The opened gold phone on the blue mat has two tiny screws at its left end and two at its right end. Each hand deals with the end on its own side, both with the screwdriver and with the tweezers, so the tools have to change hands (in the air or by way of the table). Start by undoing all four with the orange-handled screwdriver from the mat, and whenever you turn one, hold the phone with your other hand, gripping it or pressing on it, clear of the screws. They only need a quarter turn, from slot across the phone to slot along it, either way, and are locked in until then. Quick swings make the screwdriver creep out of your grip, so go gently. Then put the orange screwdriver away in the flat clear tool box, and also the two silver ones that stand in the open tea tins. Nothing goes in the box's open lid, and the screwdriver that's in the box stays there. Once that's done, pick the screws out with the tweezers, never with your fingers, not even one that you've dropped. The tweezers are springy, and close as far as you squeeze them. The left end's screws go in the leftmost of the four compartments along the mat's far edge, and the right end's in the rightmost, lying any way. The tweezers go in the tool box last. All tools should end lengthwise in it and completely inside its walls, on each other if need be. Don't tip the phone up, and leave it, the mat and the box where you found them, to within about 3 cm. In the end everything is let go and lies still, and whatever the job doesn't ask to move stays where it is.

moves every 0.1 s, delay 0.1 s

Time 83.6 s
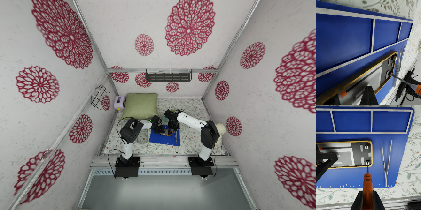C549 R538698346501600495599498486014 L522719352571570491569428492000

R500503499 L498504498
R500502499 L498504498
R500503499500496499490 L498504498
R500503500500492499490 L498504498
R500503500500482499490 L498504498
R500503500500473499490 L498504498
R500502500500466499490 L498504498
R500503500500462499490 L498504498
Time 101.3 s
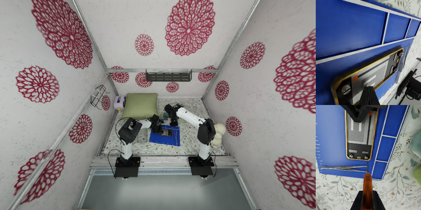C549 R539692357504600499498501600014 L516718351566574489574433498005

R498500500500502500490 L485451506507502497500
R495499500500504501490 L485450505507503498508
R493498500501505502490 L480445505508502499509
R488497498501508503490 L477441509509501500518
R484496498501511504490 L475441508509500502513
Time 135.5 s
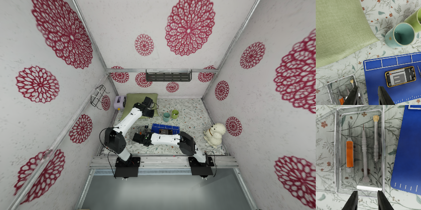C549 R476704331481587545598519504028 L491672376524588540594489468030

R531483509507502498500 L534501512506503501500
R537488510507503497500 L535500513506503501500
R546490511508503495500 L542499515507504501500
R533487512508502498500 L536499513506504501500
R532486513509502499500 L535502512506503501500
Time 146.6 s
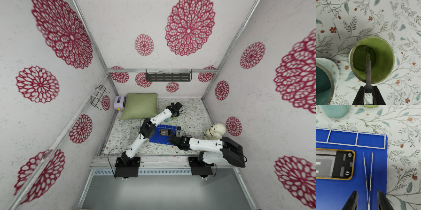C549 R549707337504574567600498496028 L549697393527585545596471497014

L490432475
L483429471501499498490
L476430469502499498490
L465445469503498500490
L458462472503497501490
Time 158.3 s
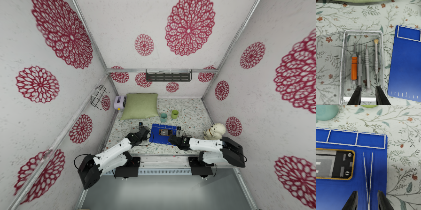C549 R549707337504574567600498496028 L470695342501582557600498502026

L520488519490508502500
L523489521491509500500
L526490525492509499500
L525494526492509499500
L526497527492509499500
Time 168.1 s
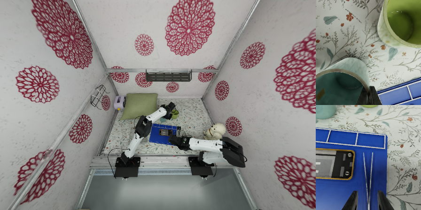C549 R549707337504574567600498496028 L529705389513594531586505449006

L511499500
L510501497
L508503495497499502494
L503503494497499502494
L502503495497498502494
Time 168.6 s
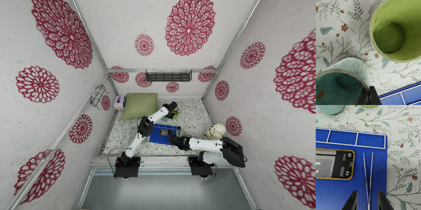C549 R549707337504574567600498496028 L534704391514594532585505448006

L502503495497498502494
L504503496498498501495
L503504495
L501505494498499502494
L500503495
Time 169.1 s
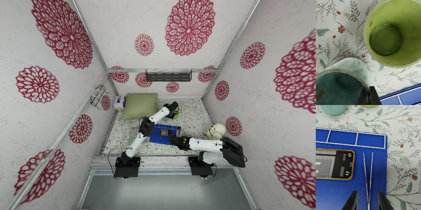C549 R549707337504574567600498496028 L536704391513594532585505448006

L499502496
L498501496
L498501496
L498501496
L498501496
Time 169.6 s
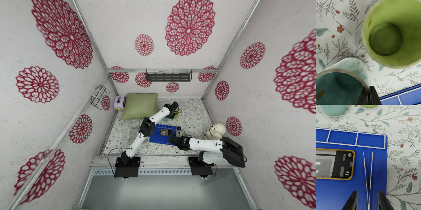C549 R549707337504574567600498496028 L536705391513594531586506448006

L499501497
L499501497
L499501497
L499501498
L499501498
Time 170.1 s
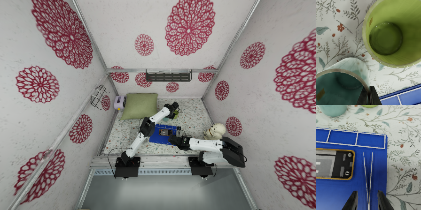C549 R549707337504574567600498496028 L536705391512594531586506449006

L499501498
L499501498
L499501498
L499501498
L499501498
L499501498
L499501498
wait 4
L499501498
hold
L500500499499500500514
L500500499499500500510
L501500499499500499507
L502500501
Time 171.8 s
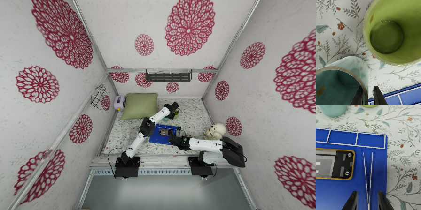C549 R549707337504574567600498496028 L535705390511594531586506449016

L502499501
hold
L501500501500500499508
L501500500500500499508
L501500500500500500505
hold
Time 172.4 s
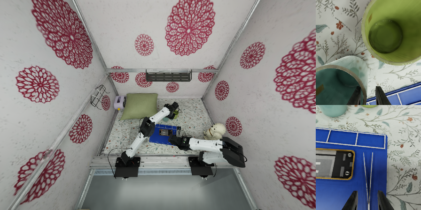C549 R549707337504574567600498496028 L536705390512595530586505449023

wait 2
L500496501
L500493500502500499500
L499485500504500498500
L499478499506500496500
L495466494509500492500
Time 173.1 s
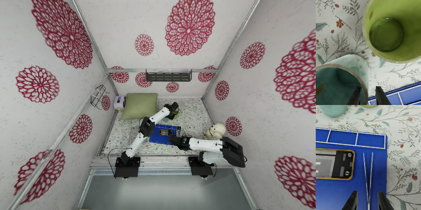C549 R549707337504574567600498496028 L535705389511595530586506449023

L492459490512500489500
L488459484513501487500
L488462482515503485500
L492472486514503486500
L492480486513504488507
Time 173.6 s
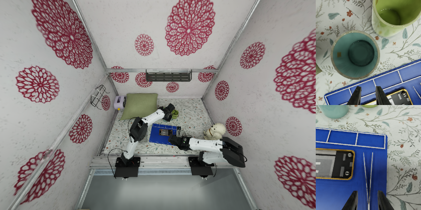C549 R549707337504574567600498496028 L525697379518592536586503449023

L492484485513505489507
L487487480512506490500
L486489477512506491500
L488490479513506490500
L489494478513506491500
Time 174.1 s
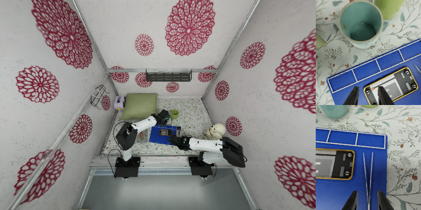C549 R549707337504574567600498496028 L514697366527586542584500445029

L488498478512506492500
L488500479511506492500
L488501479511506492500
L488503478511506492500
L489503478510506492500
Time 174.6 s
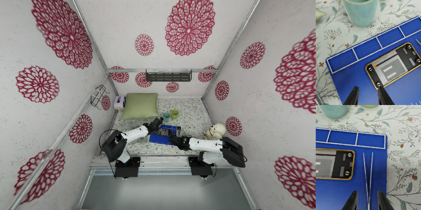C549 R549707337504574567600498496028 L505702353533583546581500441029

L491502482510505492500
L497498490509504493500
L501500495508503494500
L503502498507503495500
L502505498507503495500
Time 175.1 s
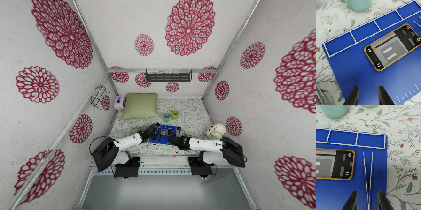C549 R549707337504574567600498496028 L499707344539579548578500438029

L502504499506502496500
L504500501506502495500
L505496503506502495500
L506497504506502495500
L506498505506501496500
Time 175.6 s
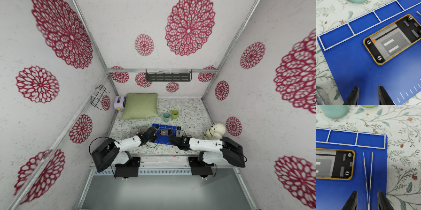C549 R549707337504574567600498496028 L497711342540578549578499437029

L506500505505501497500
L506502505504501497500
L505502504504501498500
L504501504503501498500
L504498504503501498500
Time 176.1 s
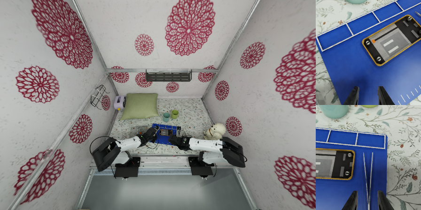C549 R549707337504574567600498496028 L498712342541576549577499437029

L504498504503501498500
L503498504503501499500
L503498504503501499500
L502499503
L501500502
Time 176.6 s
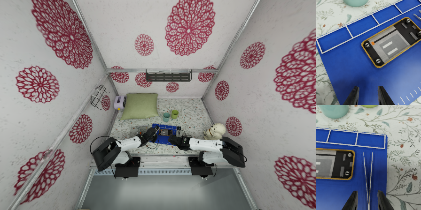C549 R549707337504574567600498496028 L499712343543575550577499436029

hold
hold
hold
hold
hold
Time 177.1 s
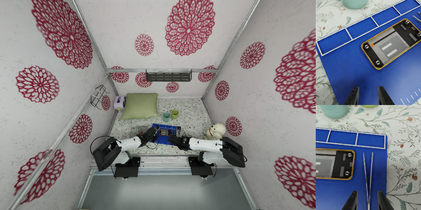C549 R549707337504574567600498496028 L499712343543574551576500435029

R500503503502500500500
R500506506503500500500
R501514513507499500500
R503519518510499499500
R502515517510499499500
R497509517511499501500
R493504517511499503500
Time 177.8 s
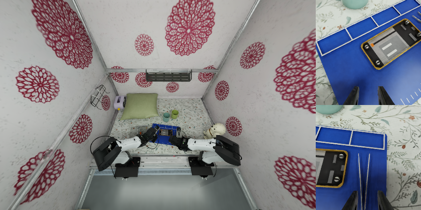C549 R550714340505571571600496497028 L499712343543574551576500435029

R496506515510500502500
R498506513508500501500
R498504511507500501500
R498503509506500501500
R499504508505500501500
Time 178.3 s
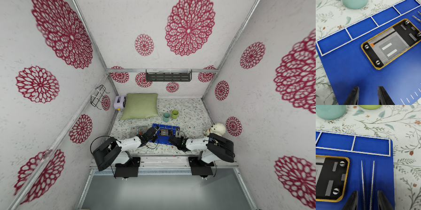C549 R549718344503565576600498498028 L499712343543574551576500435029

R500504506504500501500
R501504505503501500500
R501503504
R502502503
R502500503
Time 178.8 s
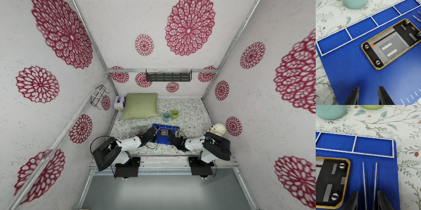C549 R549719346503564577600498498028 L499712343543574551576500435029

R502500502
R503501502
R503501502
R503500501
R502500500
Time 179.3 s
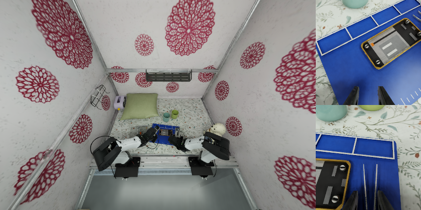C549 R549719346503563578600499497028 L499712343543575551576500435029

hold
hold
hold
R500501500
R500502500
R500503500
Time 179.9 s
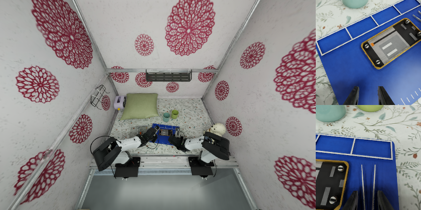C549 R549719346504562578600498497028 L499712343543575551576500435029

R500503499
R500503499
R501503498
R501503498
R501503498
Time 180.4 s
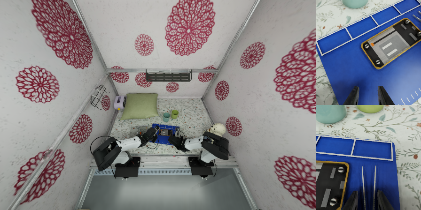C549 R549719347504561579600499497028 L499712343543575551576500435029

R501503498
R501503498
R501503498
R501503498
R501503498
R501503498
R501503498
R501503498
R501503498
R501503498
R501503498
R501503498
R501503498
R500503498
R501503498
R501503498499499500483
R501503498499499500483
R502502498499500499491
R503502499
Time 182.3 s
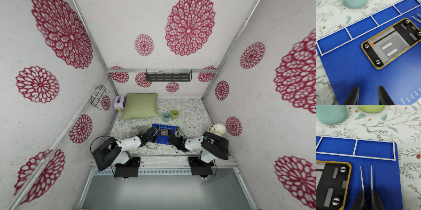C549 R548719347502561579600501497013 L499712343543575551576500435029

R503502499
R503502499
R503502499
R503502499
R503502499
R503502499
R503502499
R503502499
R503502499
R503502499
R503498499
R503495499
R502487499498499498500
R501479499497499498500
R497472500494496498500
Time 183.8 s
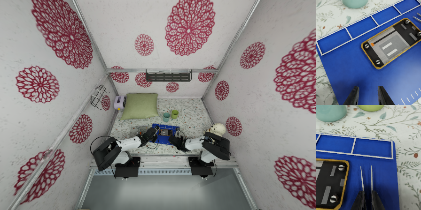C549 R550719345503564577600497498013 L499712343543575551576500435030

R491464503492494499500
R483457506490491500500
R480456506489488500500
R482458504487487499500
R484460502486486498500
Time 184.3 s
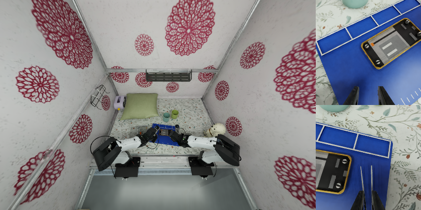C549 R550712344503578563599490508013 L499712343543575551576500435030

R484462502485486498500
R483463502486485499500
R484470502486485499500
R484479501485485497500
R484484501485485497500
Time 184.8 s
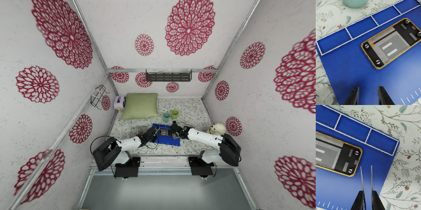C549 R547703342501591541595487527013 L499712343543575551576500435030

R483485502485485498500
R482484503486485499500
R482484504486485500500
R482485504487485500500
R483485504487485499500
